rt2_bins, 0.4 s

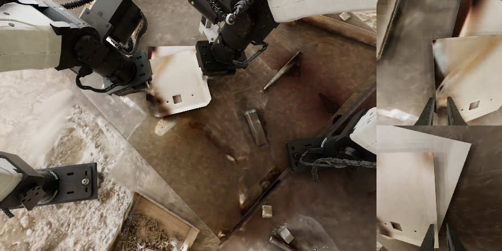R 215 -68 22, -5 28 -96, 9 -96 -28, 16. L 206 86 22, 2 -29 -96, 10 -95 29, 17. Camera -10 2 516, 21 -1 -98, -12 -99 -1

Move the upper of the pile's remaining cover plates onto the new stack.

0 128 128 127 128 128 128 213 128 128 128 128 128 128 212
